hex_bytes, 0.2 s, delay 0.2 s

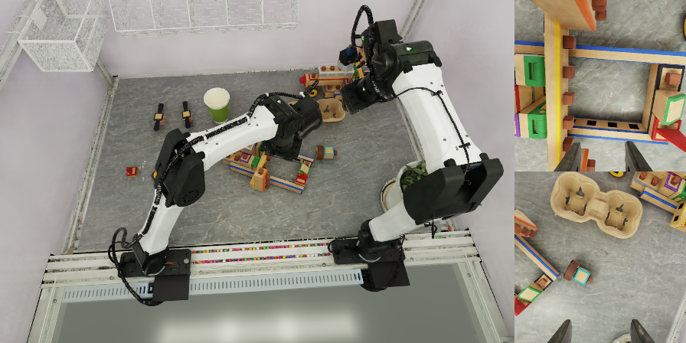R 242 579 512, -7 91 40, 91 -11 41, 45. L 57 722 442, 4 97 23, 96 3 -29, 33. Camera 844, -2 88 47, 100 2 0

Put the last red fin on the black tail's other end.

8008008008008008008108596CE80C7FD7E97C7A6B
